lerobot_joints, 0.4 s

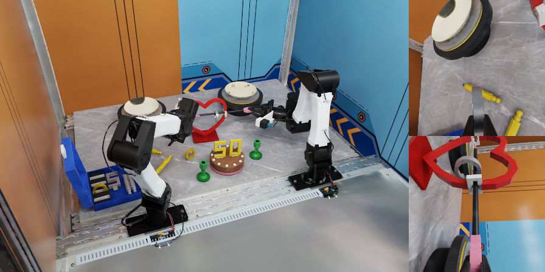R joints -5 106 21 83 -57 -89, 350 -192 119, 61 79 -3, 7 -2 100, 10. L joints -43 66 39 -23 -41 3, 290 191 143, 80 16 -57, -22 -81 -54, 10. Camera -760 404 920, 75 -26 -60, -33 -94 0
{"right_j1.pos": -5.0, "right_j2.pos": 105.5, "right_j3.pos": 21.3, "right_j4.pos": 82.7, "right_j5.pos": -57.5, "right_j6.pos": -88.5, "right_grip.pos": 10, "left_j1.pos": -43.0, "left_j2.pos": 66.3, "left_j3.pos": 39.3, "left_j4.pos": -22.5, "left_j5.pos": -41.5, "left_j6.pos": 2.9, "left_grip.pos": 11}

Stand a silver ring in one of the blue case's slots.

{"right_j1.pos": -5.0, "right_j2.pos": 105.5, "right_j3.pos": 21.2, "right_j4.pos": 82.7, "right_j5.pos": -57.5, "right_j6.pos": -88.5, "right_grip.pos": 0, "left_j1.pos": -18.1, "left_j2.pos": 55.1, "left_j3.pos": 37.0, "left_j4.pos": -39.0, "left_j5.pos": -31.4, "left_j6.pos": 44.6, "left_grip.pos": 0}
